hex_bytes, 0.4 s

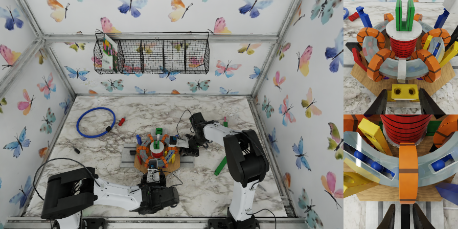R 54 842 444, -49 87 0, 1 1 100, 28. L -70 817 330, 1 49 87, 100 -1 0, 46. Camera 883, 0 78 63, 100 0 0

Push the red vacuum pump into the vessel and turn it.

8098167357E58047F7B3680D7F57588087FA7FF813
